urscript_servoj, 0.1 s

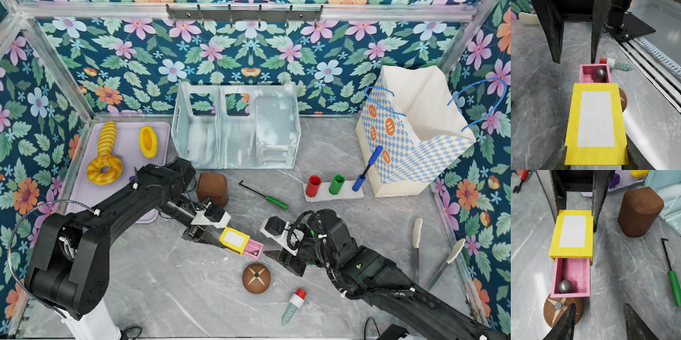R joints 37 67 36 -8 -22 -18, 230 -54 135, 34 72 -61, 91 -42 1, 47. L joints -20 107 75 -63 63 97, 251 61 132, -37 -80 -48, -91 41 2, 43. Camera -5 -2 853, 53 -1 -85, 0 -100 1
servoj([0.6499, 1.1729, 0.6275, -0.1466, -0.3830, -0.3081]) # right
rq_move(126) # right
servoj([-0.3441, 1.8648, 1.3100, -1.1028, 1.0979, 1.6942]) # left
rq_move(138) # left

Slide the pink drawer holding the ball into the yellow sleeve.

servoj([0.6861, 1.1855, 0.6257, -0.1119, -0.3349, -0.2739]) # right
servoj([-0.3445, 1.8645, 1.3057, -1.0791, 1.1002, 1.6897]) # left
rq_move(167) # left
